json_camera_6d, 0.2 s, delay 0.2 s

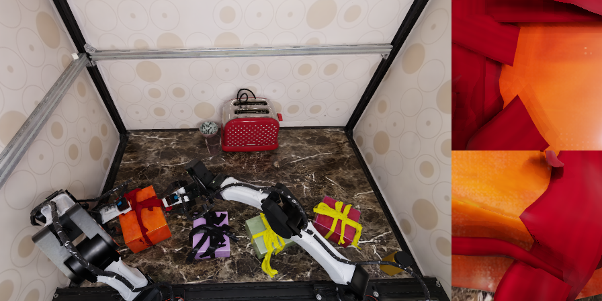R -216 199 901, -86 45 24, -43 -89 14, 70. L -378 256 830, 39 36 85, 48 71 -52, 70. Camera 877, 0 -64 -77
{"right": {"position": [-0.216, 0.199, 0.901], "rotation": [-0.277, -0.018, -0.961, -0.427, -0.893, 0.140], "gripper": 0.070}, "left": {"position": [-0.378, 0.256, 0.830], "rotation": [0.788, -0.606, -0.105, 0.478, 0.711, -0.515], "gripper": 0.070}}

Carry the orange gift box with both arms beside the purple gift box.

{"right": {"position": [-0.217, 0.202, 0.900], "rotation": [-0.273, -0.023, -0.962, -0.437, -0.888, 0.145], "gripper": 0.070}, "left": {"position": [-0.377, 0.258, 0.830], "rotation": [0.788, -0.607, -0.102, 0.478, 0.708, -0.520], "gripper": 0.070}}
